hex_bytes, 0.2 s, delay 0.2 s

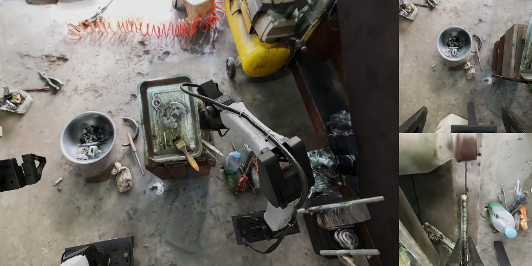R 37 776 291, -13 98 13, 99 12 7, 6. L -427 514 92, -10 88 47, 98 1 18, 92. Camera 1156, 0 95 32, 100 0 0

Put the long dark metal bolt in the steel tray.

83D6B666D7BE8577C8FFF800800800800800800000
